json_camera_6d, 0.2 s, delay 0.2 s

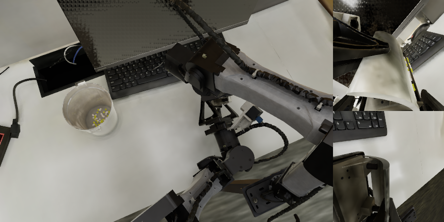R 165 -69 660, 46 -5 89, 86 -20 -46, 4. L 132 -27 696, -30 -93 23, 61 0 79, 93. Camera 761, 0 -29 -96
{"right": {"position": [0.165, -0.069, 0.660], "rotation": [-0.206, -0.977, 0.047, 0.863, -0.204, -0.463], "gripper": 0.004}, "left": {"position": [0.132, -0.027, 0.696], "rotation": [0.735, -0.378, -0.563, 0.609, 0.002, 0.793], "gripper": 0.093}}

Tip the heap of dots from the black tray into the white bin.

{"right": {"position": [0.165, -0.069, 0.660], "rotation": [-0.206, -0.977, 0.047, 0.863, -0.204, -0.463], "gripper": 0.000}, "left": {"position": [0.134, -0.030, 0.700], "rotation": [0.740, -0.366, -0.564, 0.612, 0.019, 0.791], "gripper": 0.093}}
